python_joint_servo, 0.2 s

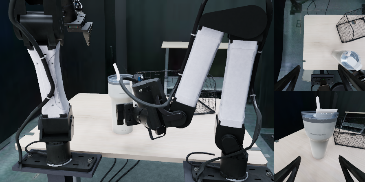R joints 81 88 14 55 52 14, 176 53 118, 86 47 -20, 48 -88 1, 92. L joints 12 77 99 -85 6 10, 272 270 325, 48 0 -87, 1 -100 0, 92. Camera -546 -61 400, 95 13 -29, 13 -99 0
right.servo_j([1.418, 1.537, 0.241, 0.964, 0.906, 0.249])
right.gripper.move(0.092)
left.servo_j([0.211, 1.338, 1.730, -1.477, 0.109, 0.179])
left.gripper.move(0.092)

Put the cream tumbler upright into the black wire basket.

right.servo_j([1.388, 1.589, 0.269, 1.039, 0.874, 0.202])
